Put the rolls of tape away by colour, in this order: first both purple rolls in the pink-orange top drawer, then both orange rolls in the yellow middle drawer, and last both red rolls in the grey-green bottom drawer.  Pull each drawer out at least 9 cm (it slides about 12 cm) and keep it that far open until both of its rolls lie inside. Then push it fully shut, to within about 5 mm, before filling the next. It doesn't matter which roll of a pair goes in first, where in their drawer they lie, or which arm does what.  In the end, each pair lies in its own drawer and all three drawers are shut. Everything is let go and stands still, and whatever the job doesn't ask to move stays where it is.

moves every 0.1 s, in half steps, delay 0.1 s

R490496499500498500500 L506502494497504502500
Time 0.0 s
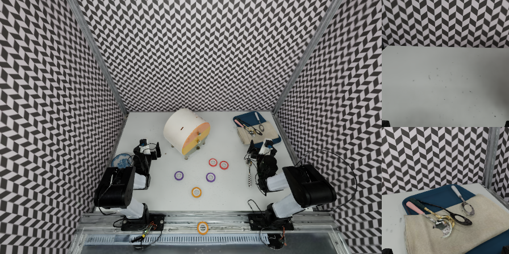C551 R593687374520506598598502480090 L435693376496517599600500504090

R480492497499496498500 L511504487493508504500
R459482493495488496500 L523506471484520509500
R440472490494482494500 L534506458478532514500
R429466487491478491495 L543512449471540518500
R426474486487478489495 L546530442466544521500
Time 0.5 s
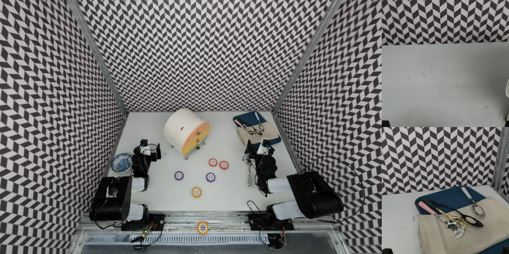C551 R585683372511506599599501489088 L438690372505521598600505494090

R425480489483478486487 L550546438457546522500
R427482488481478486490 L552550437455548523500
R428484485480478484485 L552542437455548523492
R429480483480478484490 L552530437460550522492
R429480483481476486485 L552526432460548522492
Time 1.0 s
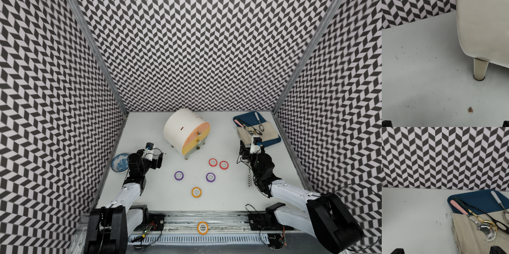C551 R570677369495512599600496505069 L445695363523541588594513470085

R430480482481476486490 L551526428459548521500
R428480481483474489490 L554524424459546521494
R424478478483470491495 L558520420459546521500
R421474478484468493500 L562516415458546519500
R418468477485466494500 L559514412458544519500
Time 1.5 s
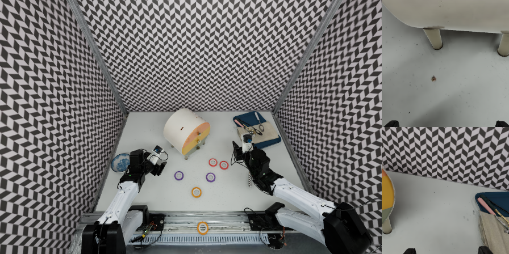C551 R556672366479522595597492523052 L454698352536563568581515443075

R415464479487464498500 L556514412458540519500
R414466477488462500500 L554516413458536519500
R411470481487460501500 L549522423461532520500
R407474481487458501500 L543526433462528519500
R408474483488460502500 L530530451467522518500
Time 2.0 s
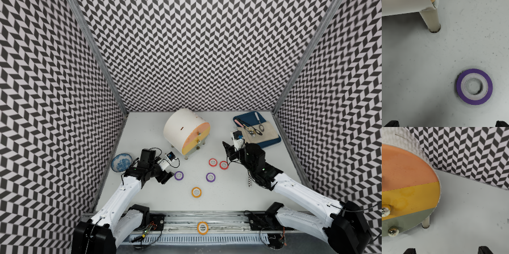C551 R539666362457531585589494546052 L468701336543582537559505420075

R411474483490460503500 L525530468472520516500
R420476487492464502500 L516526484483512510500
R427478492492468502500 L511520496490508508500
R448480492497476502500 L507506501497506504500
R454482496499478503500 L507506505
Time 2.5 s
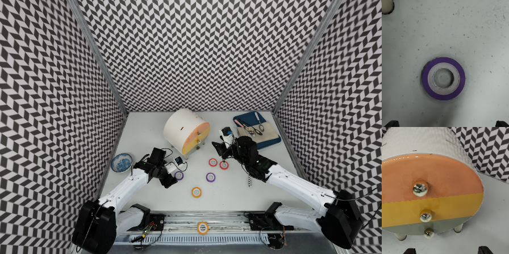C551 R525664362442536573578499562052 L471707332539589522552498415075

R456486499499480503500 L509506509
R463484503501484502500 L509504509
R467484507501486502500 L509506504
R472482507504490503500 L508508502
R472484511504490503500 L506510499
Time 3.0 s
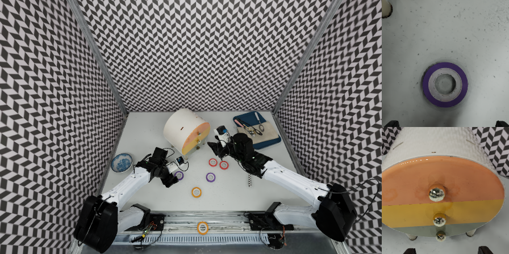C551 R521665362437538568574501568052 L473708334540589523551500414075

R475484509504492503500 L503510498
R476480511506494503500 L502510495
R477476513507496505500 L502508495
R477474513507496505500 L501508493
R479472512507496505500 L501508493
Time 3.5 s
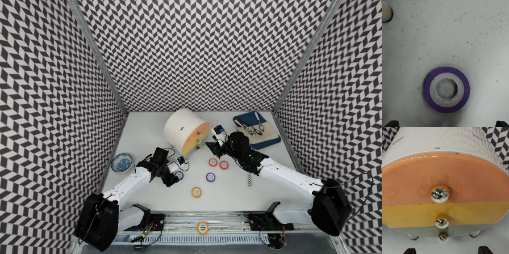C551 R519667364437540566573501569052 L473709335540589524550500414075

R479470512510496506500 L500508491
R482468508510496506500 L500508491
R483470507510496506500 L500508491
R484468504508496507500 L500506491
R484468504508496507500 L500506491
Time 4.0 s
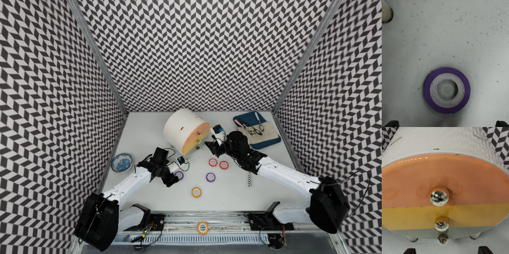C551 R518667364437540566573501569052 L473709335540588524550500414075

R484470504507496505500 L500506491
R484470504507496505500 L500506491
R484470504507496505500 L500506491
R486472503507496505500 L500506491
R486474503507496505500 L499506494
R488478502507496505500 L500504496
R489480501506496503500 L500502496
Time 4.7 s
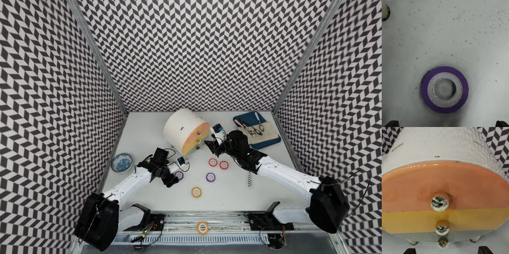C551 R518666365436539567573501569052 L473710334540589523550500414075

R489482501506496503500
R489482501506496503500
R489482501506496503500
R489482501505496504500
R489482501505498504500
R489484501505498504500
R489482501505498504500
R490484503505498504500
R492484502505498504500
R492484502505498504500
R492482502505498504500
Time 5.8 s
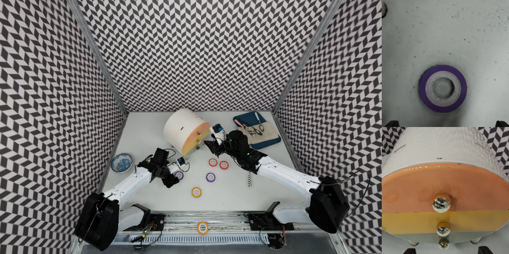C551 R517666365436538566572501569052 L473710333540589522551499414075

R492484502505498504500
R492484502505498504500
R492482502505498504500
R471488518505496504500 L511518512
R450494534505496504500 L522536522
R434496546505494504500 L526546527
R428494547505494504500 L526544531
R441488542507496505500 L522528531508496498500
R451484536508498507500 L519518530510496497500
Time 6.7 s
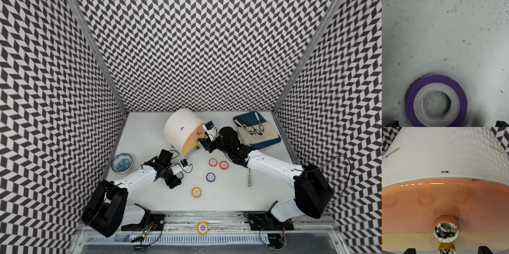C551 R508669372435540564571501571052 L476718334539590518550496413075

R464486527508498507500 L513514527509496495500
R471486523507500505500 L510516522507498496500
R479482516507500505460 L505512518505498497469
R483480511506500506460 L505508513503498498470
R486480508506498506477 L501508506502498499485
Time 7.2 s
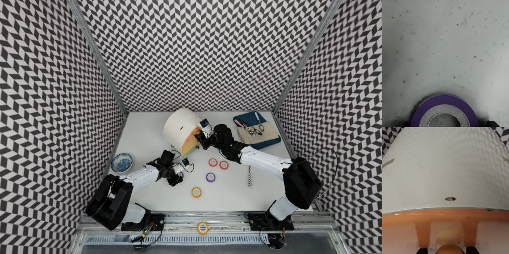C551 R504670376435539565571500571023 L478720337540589522551499414052

R486480503506498506487 L500508504500500500493
R486480503506498506487 L499508503500500500493
R486480503506498506487 L499508503500500500493
R495482496506498506490 L499508503
R506482485506498506490 L499508503
R526482465506498506490 L499508503
R548484446505498504490 L499508503
R562486434505498504490 L499508503
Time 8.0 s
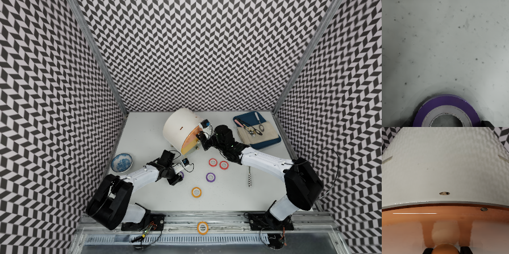C551 R506670374435538565571500571023 L478720338540589523551499414052

R565486432505496504490 L500508500
R565486432505496504490 L499508498
R563486433505496504490 L499508498
R554486440505494504490 L499508498
R547486449505494504490 L497508499
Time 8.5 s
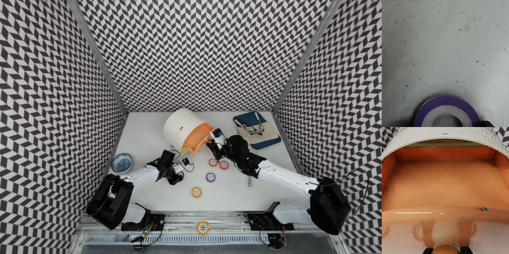C551 R520671360435538566571500570024 L479720338541588523551499414052

R534484463505494504490 L497508499
R526484469505496504490 L497508499
R516486480505496504490 L499508498
R512486484505496504490 L499508498
R508486489505496504490 L499508498
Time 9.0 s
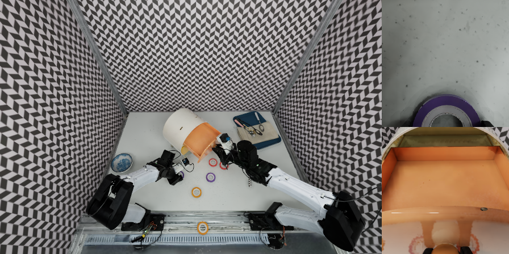C551 R525670355435539565571500570024 L479720338541588523551499414052

R504486491505496504490 L497508499
R502486492505496504529 L497508499
R503484494505496504529 L497508499
R503486494505496504520 L499506498
R504490495 L499508498
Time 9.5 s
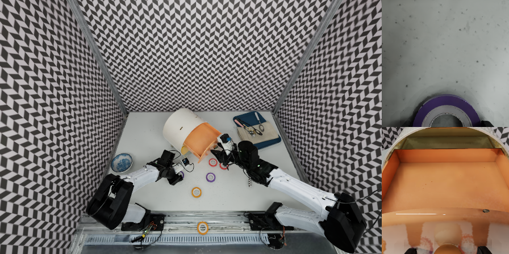C551 R525669354434538565570501571051 L479720338541588523551499414052

R505492497 L498508497
R508492498 L497508499
R516492491 L497508499
R525490484 L497508499
R540496469 L498508497
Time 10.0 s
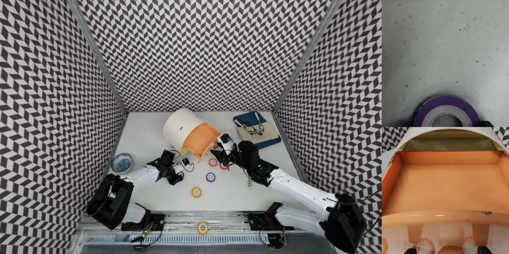C551 R525667353433536565569501572051 L479720338541588523551499414052

R549510457 L498508497
R550542445493500488500 L499508498
R544566443487500480500 L497508499
R537586443481500474509 L496508497
R535598444478500469509 L497508499
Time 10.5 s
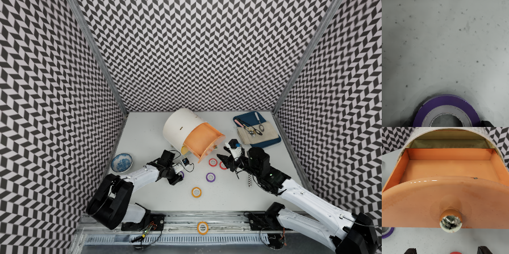C551 R532669344433537564569500572055 L479720338541588523551499414052

R530604442479500470513 L499506498
R531606444482500471508 L499506498
R530602447483500473500 L496508497
R527596453485500477506 L496508497
R523592455486498483506 L497508499
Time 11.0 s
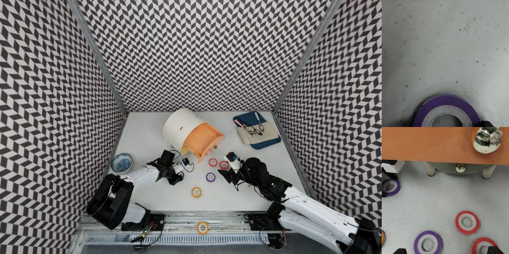C551 R535685334437552557566498575070 L479720338541588523551499414052

R518594458488498486500 L499506498
R514592460490496490500 L496506497
R505580472493496495500 L497506499
R497566483496496500500 L496508497
R488550495497498502500 L498508497
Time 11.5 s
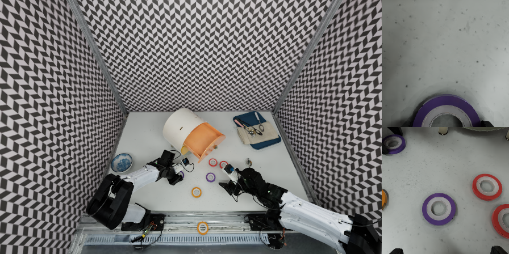C551 R537702326439561550562498579073 L479720338541588523551499414052

R483544498497498502500 L498508497
R485524502 L498506497
R485516506501500506500 L497506499
R484510509501500506500 L497506499
R483514510 L497506499
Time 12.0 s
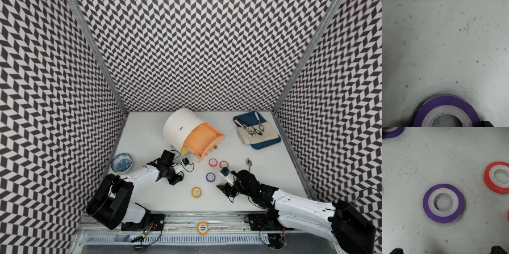C551 R534709327439563548561498580073 L479720338541588523551499414052

R487512505 L498506497
R489508504 L498508497
R485502506501500506500 L498506497
R487508505 L498506497
R487508505 L498506497
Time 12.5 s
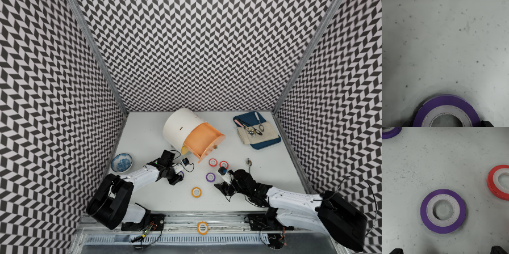C551 R532713328440564547560498580073 L479720338541588523551499414052

R488502507 L496506497
R490496506501500506500 L496506497
R492494502501500506500 L496506497
R494492501 L498506497
R496494500 L498506497
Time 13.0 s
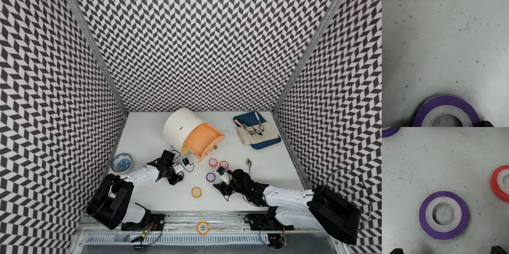C551 R531713329439563547560498580073 L479720338541588523551499414052

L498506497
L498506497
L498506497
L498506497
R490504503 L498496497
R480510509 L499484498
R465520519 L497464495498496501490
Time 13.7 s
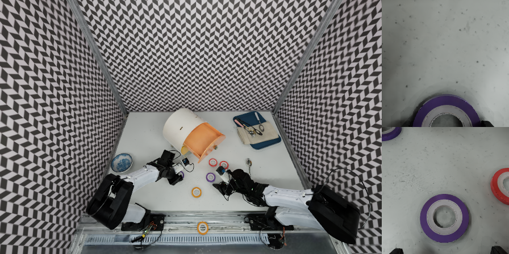C551 R530714329438563547560499580073 L479720338541588523551499414052

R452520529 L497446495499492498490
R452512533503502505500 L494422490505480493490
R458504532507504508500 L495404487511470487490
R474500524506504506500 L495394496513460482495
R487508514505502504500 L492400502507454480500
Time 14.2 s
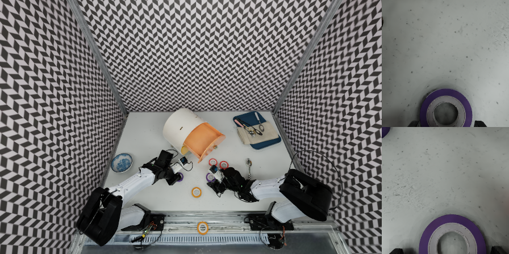C551 R522719333438564545559501581073 L478708335542585531559499420043

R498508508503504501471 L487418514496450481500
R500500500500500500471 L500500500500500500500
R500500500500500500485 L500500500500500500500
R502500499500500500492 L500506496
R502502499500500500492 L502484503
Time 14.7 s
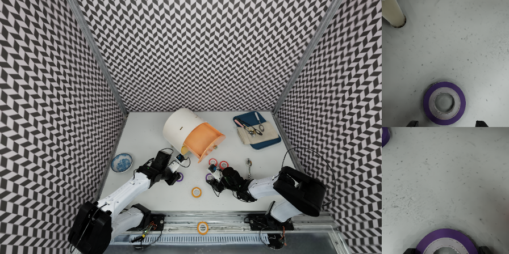C551 R521719334437562546560501580052 L476706334540586532568495427044

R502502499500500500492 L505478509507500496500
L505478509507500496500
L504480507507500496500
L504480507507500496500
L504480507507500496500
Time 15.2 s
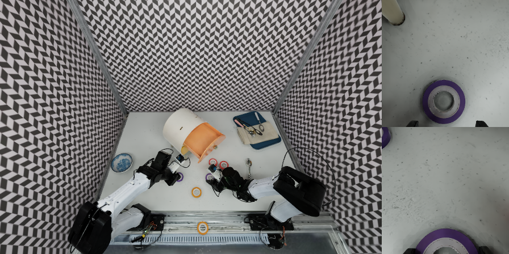C551 R521719335436562546559501580052 L476706334540585533568496427044

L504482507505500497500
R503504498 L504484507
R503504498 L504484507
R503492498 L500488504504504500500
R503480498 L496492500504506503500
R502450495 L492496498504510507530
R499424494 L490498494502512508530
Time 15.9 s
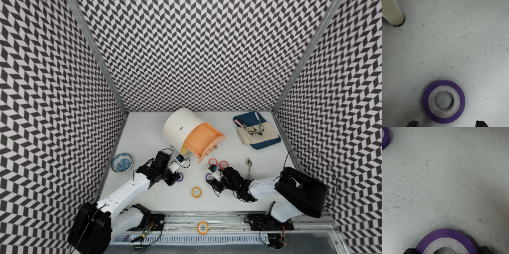C551 R521717334436561546559501580052 L476706334540586532567496426052

R498430492 L489498497502510508516
R502440483493502488490 L490498499502510508500
R509454470487502477490 L490496499501508506500
R510454469486504476490 L491496500503508505500
R512444473489506476490 L493494504502504503500
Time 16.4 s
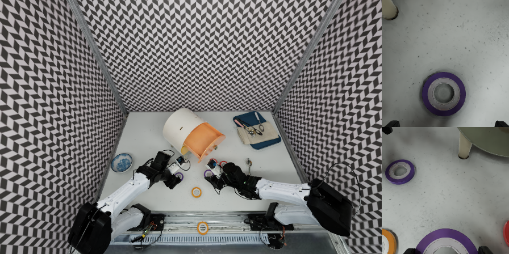C551 R517700332434560545557501582052 L475707332539587530563499422074

R518446471488508475490 L497492504
R519454473488508475490 L497492504
R519444476491508475490 L498492505
R520440478490508474490 L498492505
R518434479491508475490 L498492505
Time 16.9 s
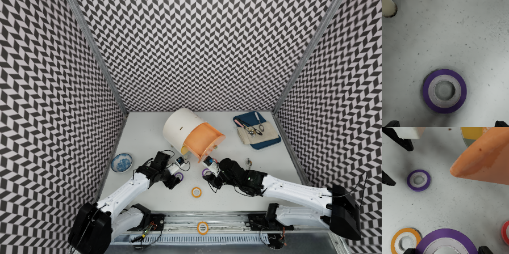C551 R514684327439567542557500582052 L474707332538588529562500421074

R517430486491508475490 L498492505
R517438490491508471490 L498492505
R518442495490508469490 L500492504
R516442505490506469490 L501490506
R518442513490506469490 L503490505
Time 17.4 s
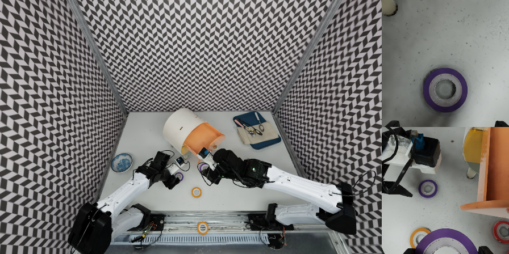C551 R510665326444573540558499582052 L474707332538588529562500421074

R519448517491506471490 L503490505
R518456529491504471490 L504490507
R520462544490504469490 L504490507
R517472559490502469490 L504490507
R514484563488498470490 L504490507
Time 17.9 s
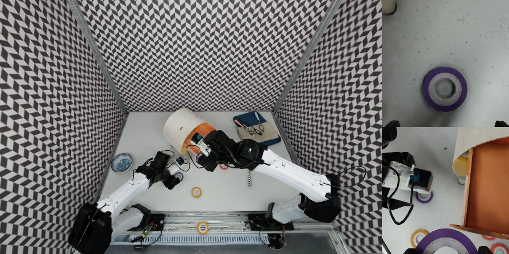C551 R505651336453579539561497579052 L474707332537588529562500421074

R516502562488496470490 L504490507
R516512562486494471490 L503490505
R513526561486492471490 L502494503
R511532560484492472490
R511542553485492474490
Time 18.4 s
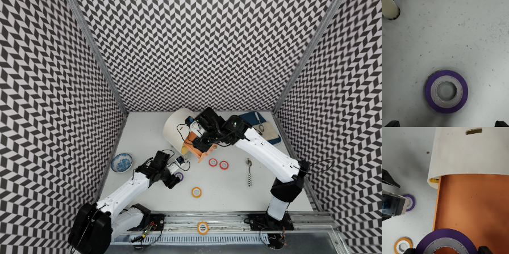C551 R502651353462585535561494579052 L474706332538588530562500421074

R513548548485494474490
R517550534486494476490
R516548528487494477490
R521536509489494481490
R521534504491496484490
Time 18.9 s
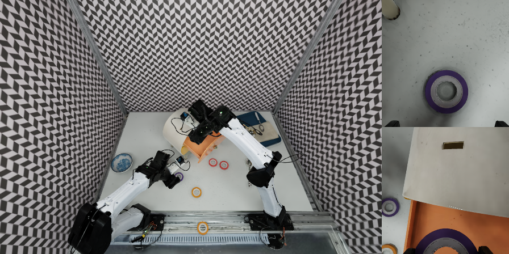C551 R500658363469590531559493580052 L474706332538588530562500421074

R521534500491496484490
R519528501493496488490
R517536502493498488490
R515536503494498490490
R514532504495498491490
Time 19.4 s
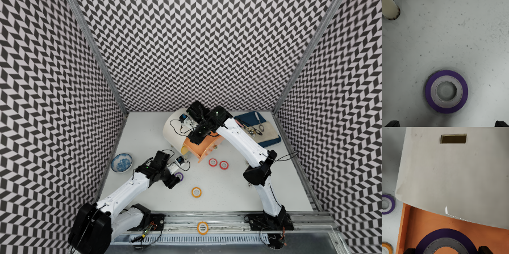C551 R500664363473592527558493581052 L474706332538588530562500421074

R513516507
R511508508
R512510505
R514506504
R514502501
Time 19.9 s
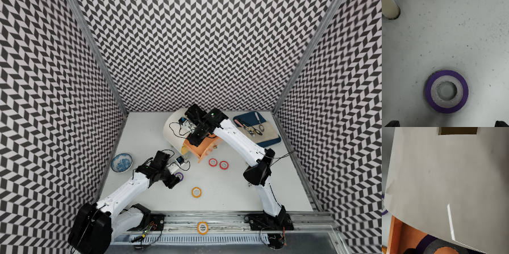C551 R499669364474593526558493581052 L474706332538588530562500421074

R514494501
R518492499
R520490498
R519488496
R520486496
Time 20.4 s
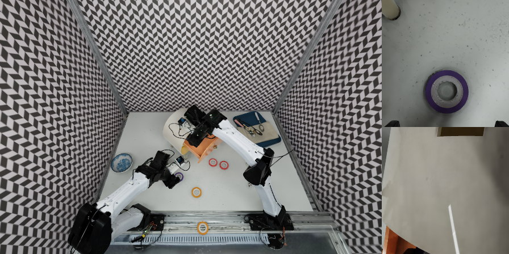C551 R499670365474593527558493581052 L474706332538588530562500421074

R520484496
R520486496
R520486496
R520486496
R520486496
R520484496
R520484496
R520484496
R520484496
R520484496
R519484494
R517484493
R510486492
R506492494
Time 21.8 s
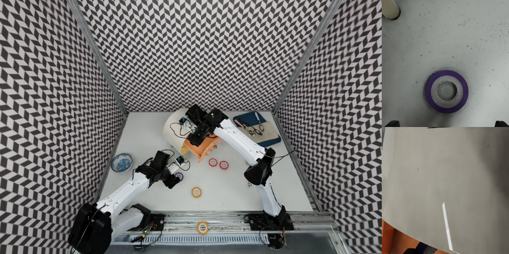C551 R500669365474593527557492582052 L474706332538588530562500421074

R506496494
R504496495
R504496495
R504496495
R504496495
R504496495
R505496497
R503496498
R503496498
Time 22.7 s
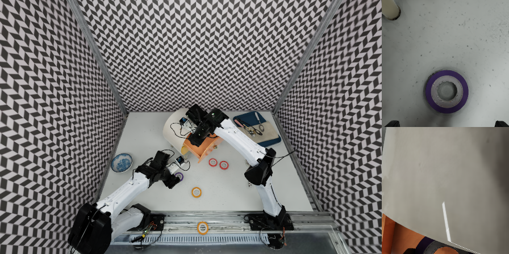C551 R501669365475593527557492582052 L474706332538588530562500421074

R503496498
R502502499 L505512504
R503510501 L508524507
R499516503 L515546515
R495518507 L519568517497500502500
R493512508502500503514 L518570515
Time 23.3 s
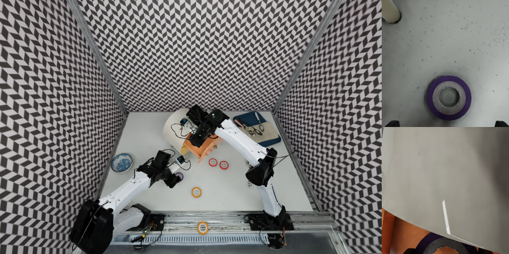C551 R501670364476594526557492582052 L475710334537588529561500421074

R493508508502500503510 L519558517
R495502507502500503506 L516538516
R495498507 L514530513
R499488503 L507528505
R502478499 L503528501
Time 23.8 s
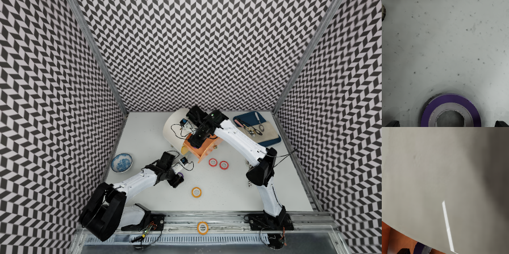C551 R501671365475593526557492582062 L478717337537588529561500421074

R509454491509502511500 L500526496498500501470
R516434484515504519500 L498524492498500501470
R529426475524506528500 L498520492498500501485
R528416476531508535500 L497520490
R525422479536510540500 L497520490
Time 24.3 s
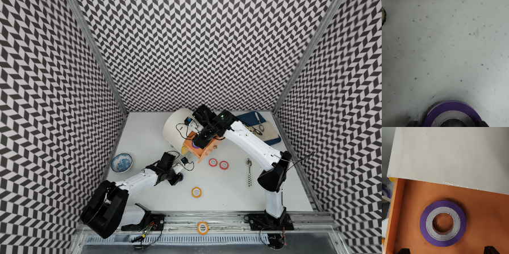C551 R508661358468589533558491581062 L478718338538587531561501421045

R518428488537512541500 L497520490
R522446486537512541495 L496508489
R526454485534512541495 L496496489
R533466482534512541495 L498474485496494500500
R536470482532512542500 L500452484495490498500
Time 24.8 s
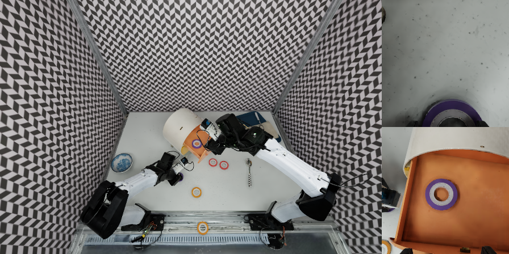C551 R518652350453574548562489577057 L478718337538588530562501421045

R539490483531510543500 L508434477496476493500
R536502487528510542500 L511430466494464490500
R533520493526508543500 L511434455491454489500
R528526501524506544500 L510436456490446485500
R520530507521504541500 L508434466490440485500
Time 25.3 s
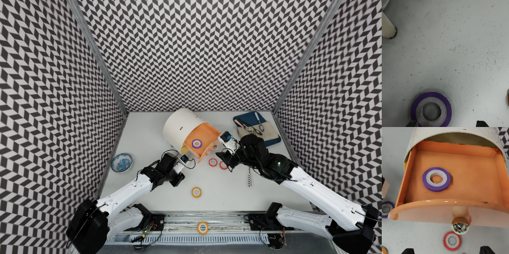C551 R531658342441553562568491573055 L483701331540584538572496431045

R513528511517502539500 L505434472489436483500
R503522514512500530500 L506430483489436483500
R500522516506498524500 L506428490490434483500
R492504514505498518500 L497454499492450490500
R490506515503498514500 L498454505492450490500
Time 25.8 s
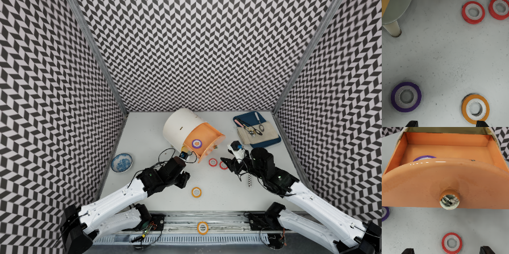C551 R536667342437543565570496571055 L489686326539580545587484453045

R490512515501498511500 L501454511489448492500
R493514516500498509500 L504462511492458493500
R491518517499500507500 L509452520492458493500
R486516519499498507500 L506454527490454494500
R485514518 L506462524491462496500
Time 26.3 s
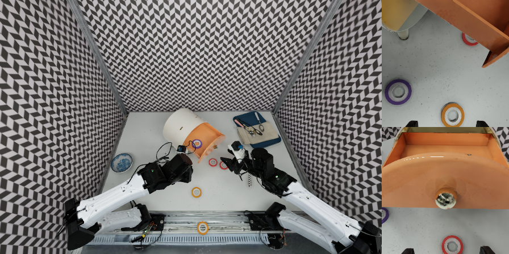C551 R536669344434540564569499572055 L492673329532580551595475479045

R484510520 L510460531491460496500
R481504520 L507462537486458499500
R484502516 L507472533488466500500
R484500516 L506474540487466501500
R484494516 L501476543483462503500
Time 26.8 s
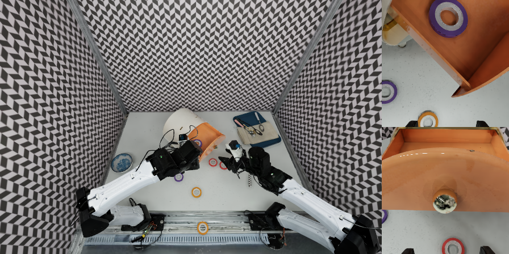C551 R534671346434541563569499572055 L497663334527581552595468499045

R484496516 L511466560481456504500
R484494516 L514470563479456503500
R485490515503502505500 L510482563478456505500
R487488514503502505500 L505492563474456507500
R489486513503502505500 L506508561474456507500
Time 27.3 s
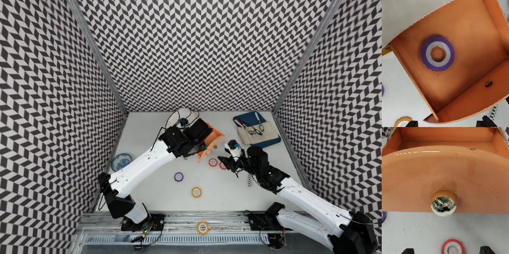C551 R533673347434542563569499572055 L503652347519584550591466524045

R491484512503502505500 L508522560473458508500
R491484512503502505500 L503542546475462509500
R491484512503502505500 L500554537475466509500
R491486512503502505500 L490552515480476509500
R491486512503502505500 L491548509483480507500
